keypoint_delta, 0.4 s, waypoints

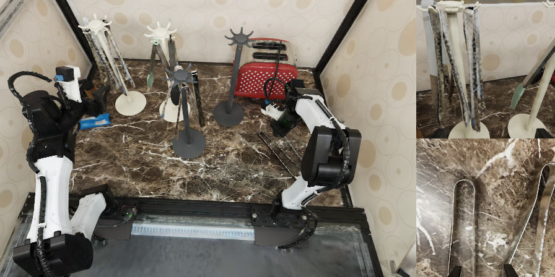R 294 777 457, -1 99 11, 77 -6 64, 33. L -332 540 472, 29 14 95, 96 -1 -29, 73. Camera 862, 2 88 48, 100 -2 0

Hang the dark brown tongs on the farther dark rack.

R501505495503499484496504479 L500500500496500501505500499
